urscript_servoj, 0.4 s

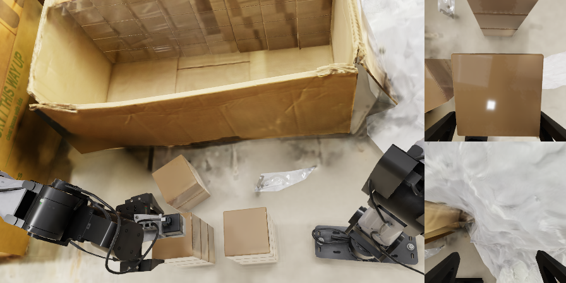R joints -40 88 109 -88 -17 -37, 273 -470 318, 48 0 -88, 0 -100 0, 92. L joints -105 63 60 -70 -7 -23, -32 93 179, 5 -31 -95, -99 -15 -1, 92. Camera -115 -204 853, 38 27 -88, 10 -96 -25
servoj([-0.6995, 1.5377, 1.9066, -1.5375, -0.2986, -0.6377]) # right
rq_move(0) # right
servoj([-1.8349, 1.0915, 1.0508, -1.2263, -0.1183, -0.3932]) # left
rq_move(0) # left

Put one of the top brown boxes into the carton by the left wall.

servoj([-1.8349, 1.0838, 0.9864, -1.1590, -0.1182, -0.3917]) # left
